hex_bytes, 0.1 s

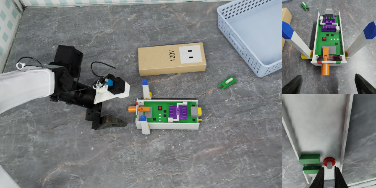R 455 684 133, 1 100 -6, 87 -4 -49, 17. L -110 649 308, 77 64 -3, -5 0 -100, 89. Camera 713, -8 88 47, 100 9 0

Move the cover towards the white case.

80D8007DD80B8078005FD80080080080080080007C
